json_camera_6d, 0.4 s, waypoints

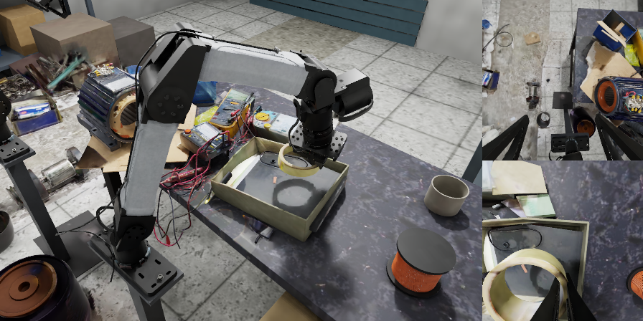R 171 6 815, 18 57 80, 84 33 -42, 10. L -530 -427 1050, 30 48 82, 75 41 -51, 95. Camera 635, 0 -77 -64
{"right": {"position": [0.171, 0.006, 0.815], "rotation": [0.504, -0.752, 0.425, 0.845, 0.327, -0.424], "gripper": 0.010}, "left": {"position": [-0.530, -0.427, 1.050], "rotation": [0.582, -0.778, 0.238, 0.755, 0.407, -0.515], "gripper": 0.095}}

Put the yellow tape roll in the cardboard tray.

{"right": {"position": [0.193, 0.021, 0.839], "rotation": [0.498, -0.760, 0.417, 0.838, 0.299, -0.456], "gripper": 0.003}, "left": {"position": [-0.530, -0.427, 1.050], "rotation": [0.582, -0.778, 0.238, 0.754, 0.407, -0.515], "gripper": 0.095}}
